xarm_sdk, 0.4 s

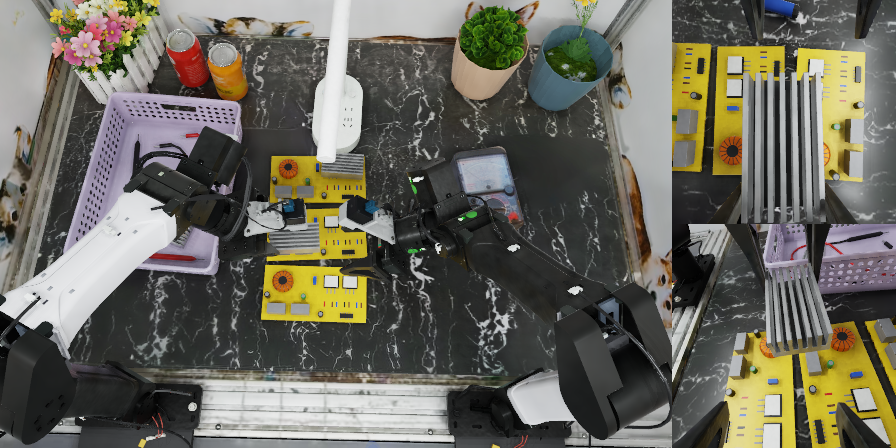R 246 -31 114, -9 85 -52, 99 1 -16, 73. L 256 92 131, 3 -51 -86, -100 -7 1, 44. Camera -2 -3 895, 35 -1 -94, 2 -100 2
right.set_servo_cartesian([245.7, -31.4, 114.1, -162.9, -56.9, 75.9])
right.set_gripper_position(669)
left.set_servo_cartesian([256.0, 91.8, 131.0, 179.3, -31.0, -85.8])
left.set_gripper_position(408)

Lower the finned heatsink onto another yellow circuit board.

right.set_servo_cartesian([257.8, -15.5, 140.5, -175.2, -62.2, 88.4])
right.set_gripper_position(672)
left.set_servo_cartesian([256.0, 92.0, 131.1, 179.3, -31.0, -85.7])
left.set_gripper_position(22)
